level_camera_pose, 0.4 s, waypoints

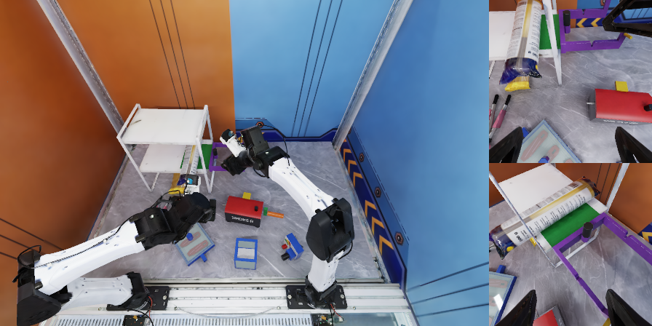R -58 620 538, -60 63 49, 64 1 77, 68. L -155 645 377, 11 59 80, 99 -2 -13, 92. Camera 879, 0 76 64, 100 1 0
R485655385440563549564501577068 L461661344511559580599498487092

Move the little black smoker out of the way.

R492656379445572543557496582076 L466666333505569572600501492092
